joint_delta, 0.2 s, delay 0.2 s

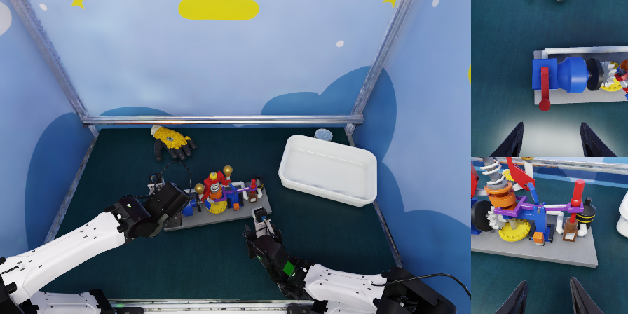R joints 55 63 13 21 33 17, 243 -122 94, 87 28 -41, 30 -95 -1, 43. L joints -47 75 61 -52 -27 -49, 257 144 162, 58 6 -81, 13 -99 2, 59. Camera -125 -58 883, 64 -1 -77, -1 -100 0

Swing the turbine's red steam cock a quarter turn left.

R500500500500500500501 L451485568369479437501
